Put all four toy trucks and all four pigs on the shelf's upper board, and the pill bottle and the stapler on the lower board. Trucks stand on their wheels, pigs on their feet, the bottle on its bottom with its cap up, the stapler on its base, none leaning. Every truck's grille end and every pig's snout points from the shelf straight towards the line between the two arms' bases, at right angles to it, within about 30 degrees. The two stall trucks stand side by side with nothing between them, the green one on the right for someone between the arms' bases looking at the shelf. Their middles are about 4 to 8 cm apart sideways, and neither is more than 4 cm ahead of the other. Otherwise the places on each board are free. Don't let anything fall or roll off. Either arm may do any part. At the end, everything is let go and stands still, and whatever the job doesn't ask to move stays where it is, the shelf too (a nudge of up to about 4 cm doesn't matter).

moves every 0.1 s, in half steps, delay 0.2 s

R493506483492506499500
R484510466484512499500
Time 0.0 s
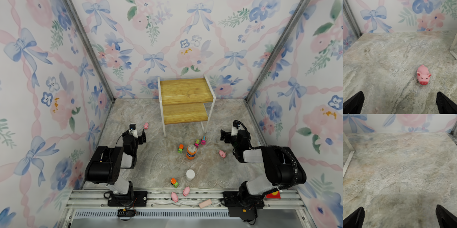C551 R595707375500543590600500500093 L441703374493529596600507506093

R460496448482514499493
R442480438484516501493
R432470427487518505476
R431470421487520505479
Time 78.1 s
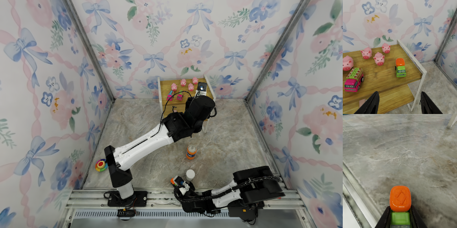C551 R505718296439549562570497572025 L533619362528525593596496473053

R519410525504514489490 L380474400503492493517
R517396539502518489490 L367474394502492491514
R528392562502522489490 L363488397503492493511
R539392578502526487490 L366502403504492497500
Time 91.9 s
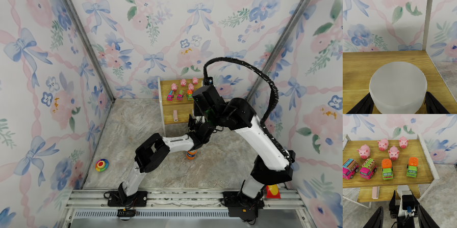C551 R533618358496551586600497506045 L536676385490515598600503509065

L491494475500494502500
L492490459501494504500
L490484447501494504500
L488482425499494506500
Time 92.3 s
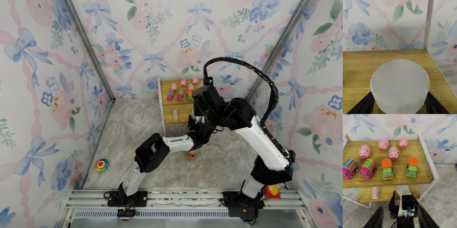C551 R533618358496551586600497506045 L536676385489516598599503510065

L483472410499492508500
L476462395501490508500
L475462385501490508500
L478468382503492506500
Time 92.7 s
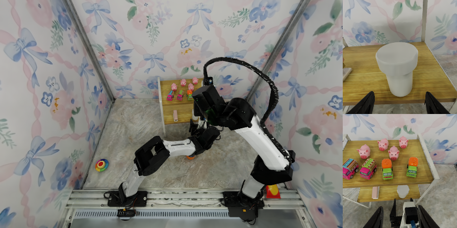C551 R533618358496551586600497506045 L537677375489517598599508510065

L483476387505492503500
L484482403506494499500
L485484419506494497500
L487476441506494491500
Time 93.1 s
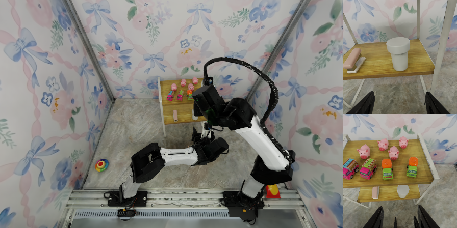C551 R533618358496551586600497506045 L539673357490517598599509509065

L491468453508496486500
L490464469508496486500
L486468480507494493500
L482466489507494495500
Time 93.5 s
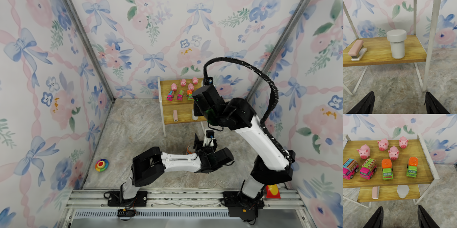C551 R533618358496551586600497506045 L541675349491518598600505508065

L482466491508494497500
L482470491508494499500
L482470491508494499500
L484474493506496499500
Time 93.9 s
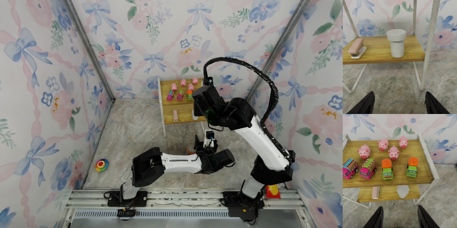C551 R533618358496551586600497506045 L541674348491518598600503508065

L489482494
L493494495
L496506499
L500512498
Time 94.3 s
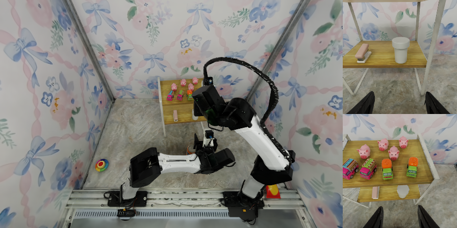C551 R533618358496551586600497506045 L540670347490515598599500510065

L500512500
L502508500
L502506500
L502504502
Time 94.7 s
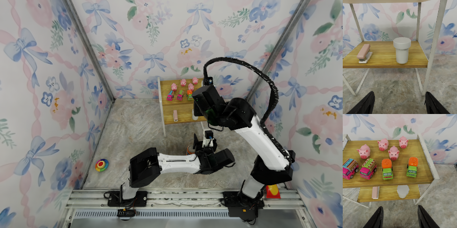C551 R533618358496551586600497506045 L539670347489514598599501511065

L502504502
L502504502
L502504502
L502504502
L502504500
L502504500
L502504502
L502502502
L502502502
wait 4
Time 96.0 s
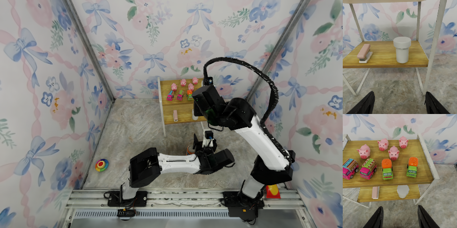C551 R533618358496551586600497506045 L539670347489514598599502511065

hold
hold
hold
hold
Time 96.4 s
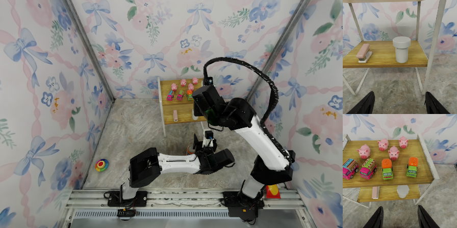C551 R533618358496551586600497506045 L539670347490515598599502510065

hold
hold
hold
hold
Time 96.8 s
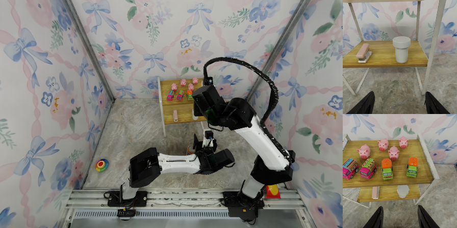C551 R533618358496551586600497506045 L539670347490515598599502510065

done
